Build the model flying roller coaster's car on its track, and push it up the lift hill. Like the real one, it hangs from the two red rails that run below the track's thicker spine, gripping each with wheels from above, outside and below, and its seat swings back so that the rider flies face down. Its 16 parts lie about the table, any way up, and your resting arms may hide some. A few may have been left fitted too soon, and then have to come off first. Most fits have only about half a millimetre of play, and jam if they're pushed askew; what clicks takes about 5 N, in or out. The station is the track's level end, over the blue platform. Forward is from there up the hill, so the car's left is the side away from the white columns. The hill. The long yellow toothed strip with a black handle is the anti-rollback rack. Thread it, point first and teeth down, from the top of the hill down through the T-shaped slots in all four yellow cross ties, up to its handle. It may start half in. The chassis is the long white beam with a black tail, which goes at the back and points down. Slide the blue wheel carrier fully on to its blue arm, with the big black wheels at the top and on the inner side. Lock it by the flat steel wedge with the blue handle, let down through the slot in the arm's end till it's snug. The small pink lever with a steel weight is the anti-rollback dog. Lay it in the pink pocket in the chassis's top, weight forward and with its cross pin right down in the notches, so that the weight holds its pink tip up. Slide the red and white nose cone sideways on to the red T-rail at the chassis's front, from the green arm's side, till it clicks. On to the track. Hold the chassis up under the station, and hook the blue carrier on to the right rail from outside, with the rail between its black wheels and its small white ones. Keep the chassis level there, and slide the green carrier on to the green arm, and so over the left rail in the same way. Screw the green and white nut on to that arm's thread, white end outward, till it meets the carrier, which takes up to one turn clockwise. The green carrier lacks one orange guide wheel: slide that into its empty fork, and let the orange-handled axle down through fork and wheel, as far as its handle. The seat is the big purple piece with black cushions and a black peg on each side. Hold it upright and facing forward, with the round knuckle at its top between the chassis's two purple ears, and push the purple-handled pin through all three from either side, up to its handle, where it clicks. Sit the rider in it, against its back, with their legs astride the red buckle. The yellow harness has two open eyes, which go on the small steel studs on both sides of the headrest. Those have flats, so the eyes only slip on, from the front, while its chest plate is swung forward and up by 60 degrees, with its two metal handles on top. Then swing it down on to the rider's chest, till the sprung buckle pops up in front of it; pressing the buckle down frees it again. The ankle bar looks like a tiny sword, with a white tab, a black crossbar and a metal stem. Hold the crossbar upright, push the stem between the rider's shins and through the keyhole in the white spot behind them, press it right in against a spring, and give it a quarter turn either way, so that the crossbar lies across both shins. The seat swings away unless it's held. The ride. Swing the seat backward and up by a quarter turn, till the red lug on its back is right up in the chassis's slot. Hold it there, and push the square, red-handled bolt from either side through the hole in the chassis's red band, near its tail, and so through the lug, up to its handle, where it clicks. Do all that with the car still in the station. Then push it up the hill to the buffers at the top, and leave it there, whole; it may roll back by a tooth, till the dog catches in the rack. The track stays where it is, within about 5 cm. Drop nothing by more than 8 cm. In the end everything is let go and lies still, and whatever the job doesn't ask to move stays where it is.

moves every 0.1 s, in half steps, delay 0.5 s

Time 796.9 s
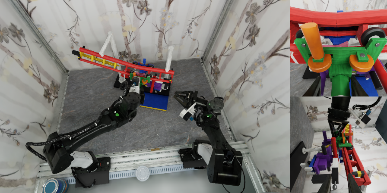C560 R533667345407491536510401502026 L485668362519526595597510478046

L472504496501500508500
L472504496501500508500
L472504496501500508500
L472504496501500508500
L472504496501500508500
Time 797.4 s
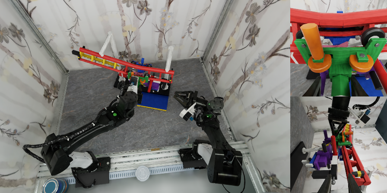C560 R533667345407491536510401502026 L482667363519525595597513478046

L472504498501500508500
L472504496501500508500
L472504496501500508500
L472504496501500506500
L472504496499500506500
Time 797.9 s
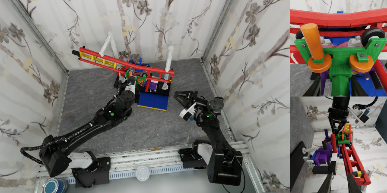C560 R533667345407491536510401502026 L479667363518525595596516478046

L472504496499500506500
L472504496499500506500
L474504496501500506500
L472504496
L472504496
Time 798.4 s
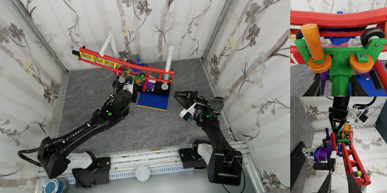C560 R533667345407491536510401502026 L476666364517525595596519478046

L474502496502500504500
L474502496
L474502496501500506500
L470502497
L468502497501498506500
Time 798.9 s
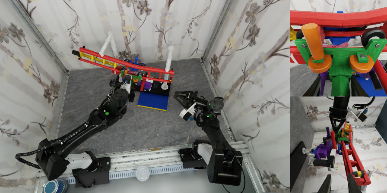C560 R533667345407491536510401502026 L472666365516525595595521478046

L468502497501498506500
L468502497
L468502497
L468502497
L470502495
